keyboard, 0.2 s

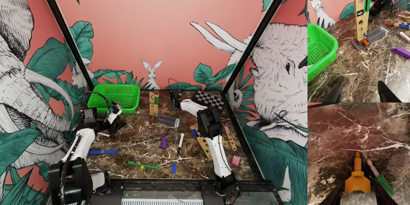R 188 850 680, 14 80 58, 97 0 -23, 52. L -187 698 438, 66 52 54, 63 1 -77, 55. Camera 879, 1 77 64, 100 -1 0

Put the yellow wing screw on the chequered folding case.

R> f1
